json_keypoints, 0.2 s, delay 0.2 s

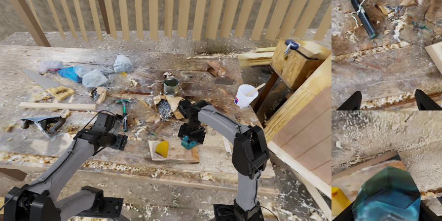R 306 -97 106, -4 -1 -100, -30 -95 2, 78. L 269 258 136, 46 -11 -88, -23 -97 0, 78. Camera -104 24 852, 62 1 -78, 5 -100 2
{"right": {"points": [310.2, -96.3, 225.6, 320.6, -50.9, 104.7, 291.4, -143.9, 106.6]}, "left": {"points": [214.3, 271.6, 241.5, 257.9, 210.7, 135.7, 280.7, 306.0, 135.6]}}

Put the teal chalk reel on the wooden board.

{"right": {"points": [283.5, -74.7, 217.8, 294.8, -31.0, 97.5, 267.9, -119.1, 98.2]}, "left": {"points": [214.1, 271.6, 241.3, 257.7, 210.3, 135.6, 280.7, 306.3, 135.5]}}
